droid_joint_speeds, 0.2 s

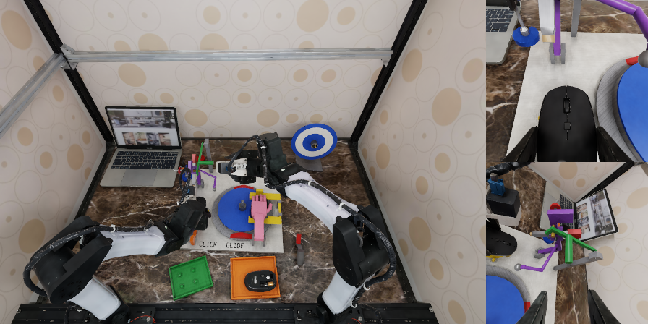R joints 28 96 74 -8 -27 -66, 398 -12 235, 46 76 -45, 73 -3 69, 43. L joints -42 92 36 13 -28 -27, 332 110 60, 78 -8 -62, -7 -100 4, 60. Camera -135 -54 879, 65 0 -76, -1 -100 0

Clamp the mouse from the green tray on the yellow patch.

[0.00, 0.00, 0.00, 0.00, 0.00, 0.00, 0.55, 0.00, 0.00, -0.02, 0.04, -0.01, 0.02, 0.79]
